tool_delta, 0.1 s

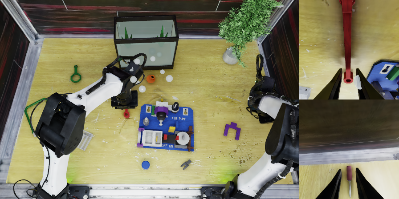R 529 824 308, 73 68 0, -3 3 -100, 33. L -88 831 346, 1 100 1, 100 -1 4, 31. Camera 857, 1 91 42, 100 -1 0

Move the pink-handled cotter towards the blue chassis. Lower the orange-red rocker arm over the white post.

R486500511500496495501 L495498510502498500501
